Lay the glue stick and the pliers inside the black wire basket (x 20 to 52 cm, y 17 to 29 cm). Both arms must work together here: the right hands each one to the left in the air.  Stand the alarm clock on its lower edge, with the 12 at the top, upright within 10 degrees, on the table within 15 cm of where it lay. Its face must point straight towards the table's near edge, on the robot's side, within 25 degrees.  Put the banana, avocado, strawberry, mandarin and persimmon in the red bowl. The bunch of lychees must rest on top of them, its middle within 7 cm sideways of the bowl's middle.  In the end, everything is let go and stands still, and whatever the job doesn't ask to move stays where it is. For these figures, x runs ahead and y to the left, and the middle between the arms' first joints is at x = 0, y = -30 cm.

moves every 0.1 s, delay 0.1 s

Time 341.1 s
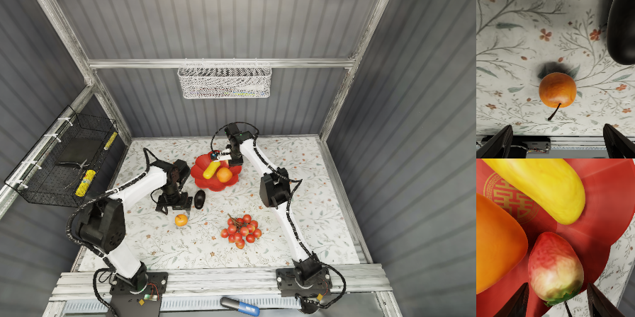C551 R489706412478593530478465591058 L435705339499598480600502502087

R504483494 L504538505503500498500
R509468489 L505533508504500498500
R519454484500502500500 L505524508503500498500
R527440480501505500500 L504516506
R545434480502509501500 L503510506
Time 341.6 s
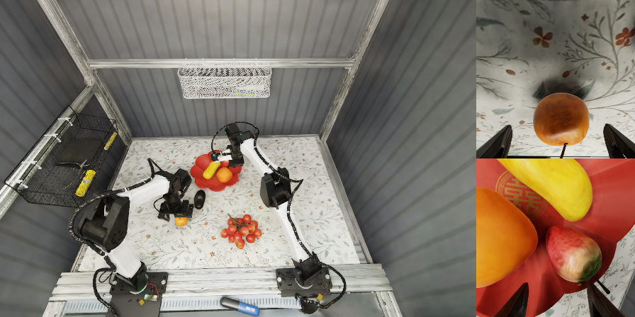C551 R491704409479594527478468592058 L435716338499598482600501502087

R558437482503512501500 L503508504
R573449482503515501500 L502508502
R579458484503516501500 L501508501
R576464486503515501500 L501507500
R570465489505513501500 L500505500
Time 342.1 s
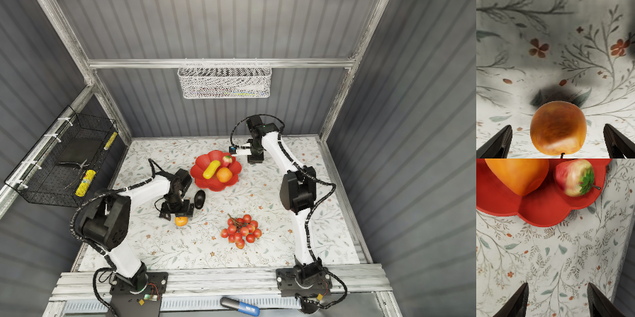C551 R516687401485594529495470595058 L436717339500599483600501502087

R557467489505509501500
R549470488504506501500
R528476491504502501500
R512483491
R500488492501497501500
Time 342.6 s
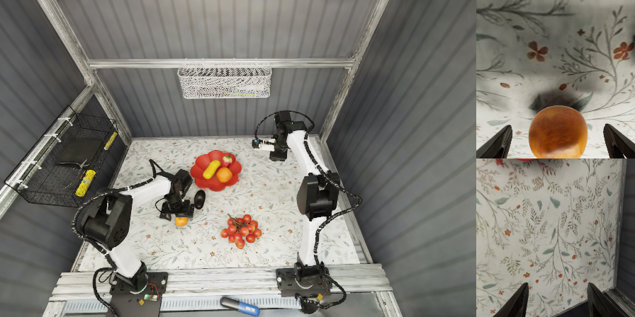C551 R538679400490593535510466594058 L436718339500599483600501502087

R495489493501496501500
R495489493501497501500
R495489493501497501500
R495489494501497501500
R496490496502498501500
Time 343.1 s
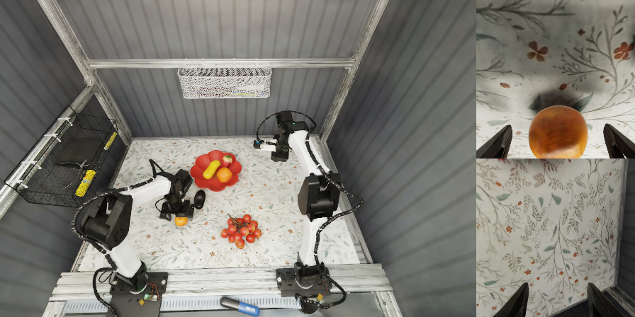C551 R539678399490594534509467594058 L436718339500599483600501502087

R497493498
R498497499
hold
R500503501
R500503501
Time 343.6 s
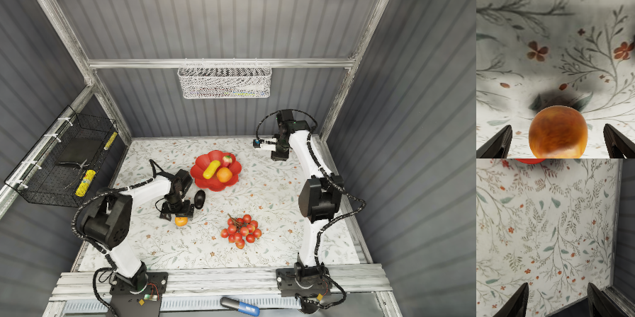C551 R538676398488593536508465593058 L436718339500599483600501502088

R500503501
R500503501
R500502501
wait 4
L500499499500500501460
L500500499500500501460
L500500500500500500460
L500500500500500500460
L500499499500500500460
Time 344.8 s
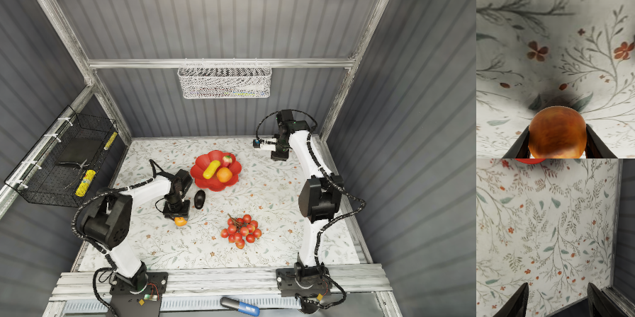C551 R538676398488593536508465593058 L436718339500599483600501502046

L500500500500500500460
L500500500500500500460
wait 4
L500489501
L500479502
L506465511503503499490
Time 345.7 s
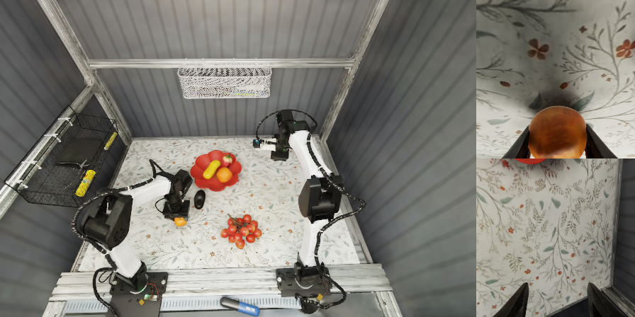C551 R538676398488593536508465593058 L435718338499598482600501502046

L512453522507505498490
L524447536511509497490
L531447543512511498490
L538453552513513499490
L541462557512514500490
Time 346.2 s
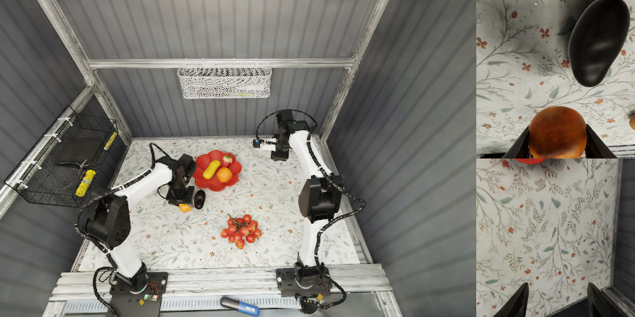C551 R538676398488593536508465593058 L444701351502600493600497494046

L542475560512514500490
L543482562513514500490
L538496556512513500490
L534507551512512500490
L524523538510510501490
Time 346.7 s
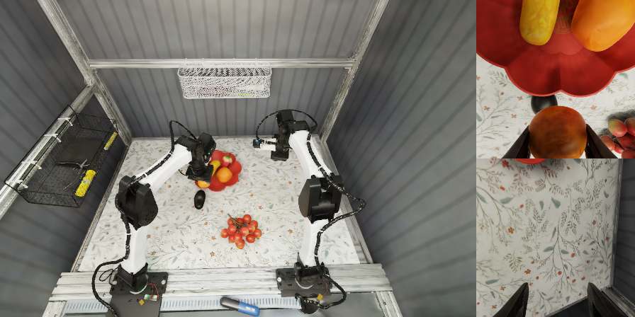C551 R538676398488593536508465593058 L462694374504600507597497477046

L520533533511509500490
L515536528511506499490
L512539524510505498490
L510532522509503498490
L509526520508502497490
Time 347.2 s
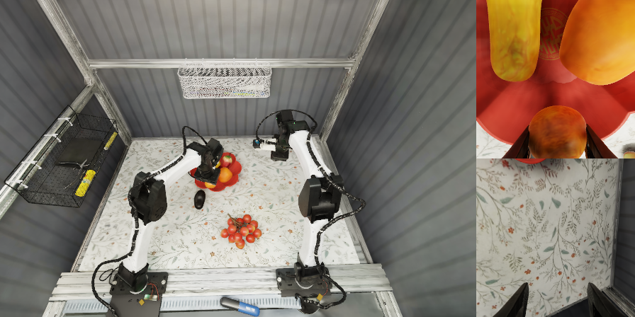C551 R538676398488593535508465593058 L466708380504599511595500469046

L507516516506501498490
L505509513505501499490
L504506510504501499490
L503504509504501499490
L503503509503501499490
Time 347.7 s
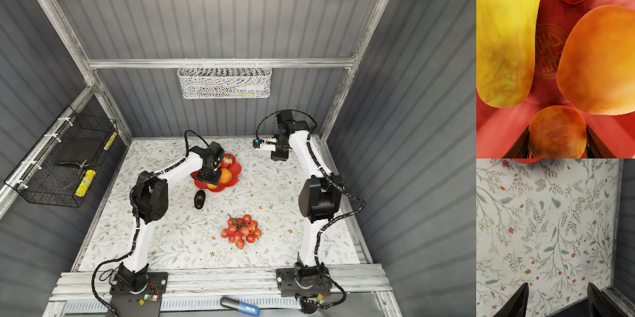C551 R538676398488593535508465593058 L468713383505599514595500468046

L503502508503500500490
L502501507
L502500506
L501498505
L501498504
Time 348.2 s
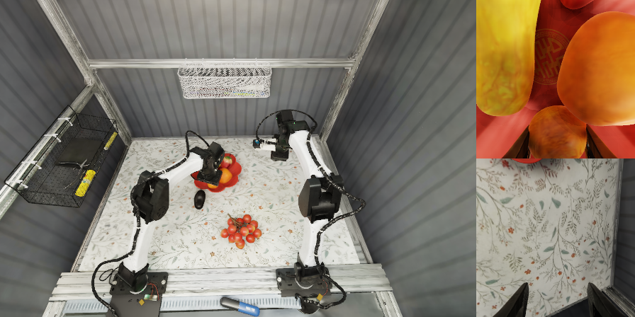C551 R538676398488593535508465593058 L468714384505599516595500468046

L502497503
L502497502
L501497501
L501498501
L501498500
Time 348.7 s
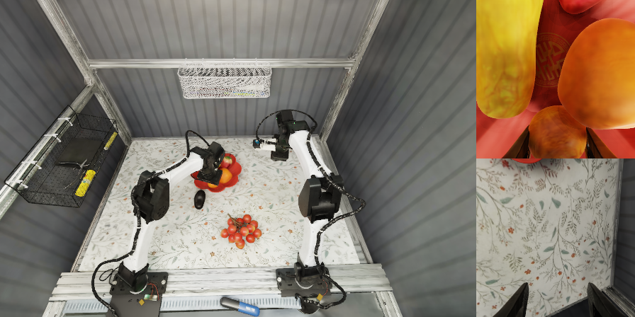C551 R538676398488593535508465593058 L468714385505598517595501468046

L501498500
hold
hold
L500499500500500499515
L500499500500500499515
L500499500500500499514
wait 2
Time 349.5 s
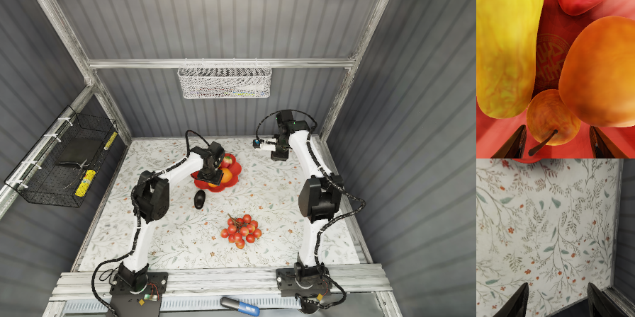C551 R538676398489593535508465593058 L468714385505598517595501468060

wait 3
L499482496
L498466493
L495454487502498500500
L491447483505495499500
L484456471507490499500
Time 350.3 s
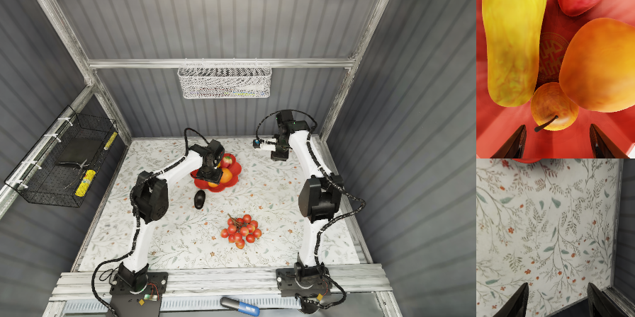C551 R538676398489593535508465593058 L468708384505598517595500468060

L478472461508486500500
L473493454509483500500
L472502457511482499500
L474503463513482497500
L477498471515482496500
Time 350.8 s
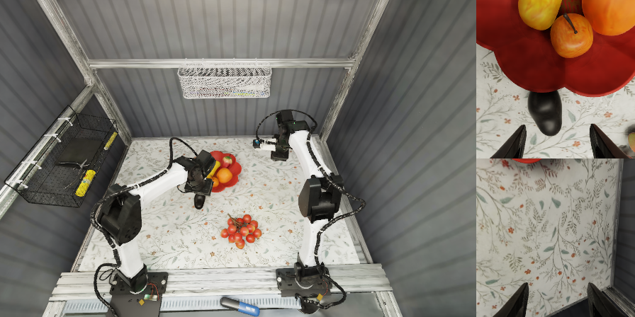C551 R538676398489593535508465593058 L458703363501598522598503482060

L488494488513487496500
L496492501510491497500
L501494510508494498500
L500497507505496499500
L498499504503497500500
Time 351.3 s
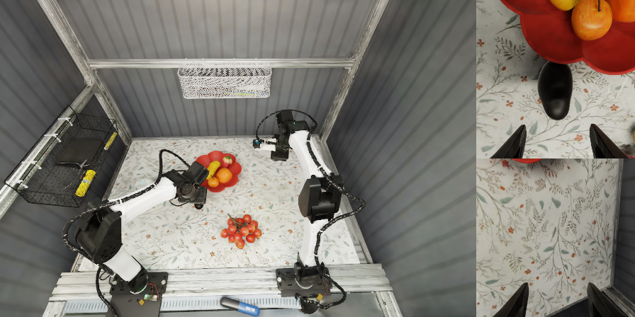C551 R538676398489593535508465593058 L454702357502595531600500493060

L497499502502498501500
L497499501
L498499500
hold
hold
